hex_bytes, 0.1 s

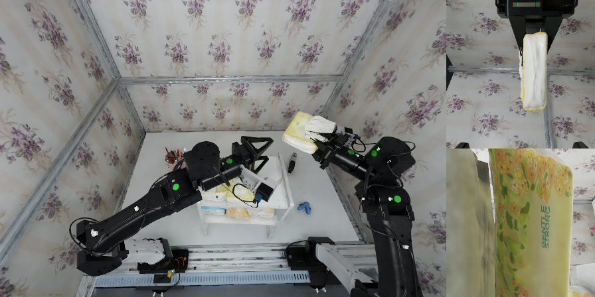R 255 390 373, -69 1 72, 0 100 -1, 21. L 118 376 307, 89 -3 46, 3 100 0, 69. Camera 876, 1 77 64, 100 -1 0

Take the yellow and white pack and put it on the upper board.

800800800800800800FFF7E38077FF7FF7EE7FC43E
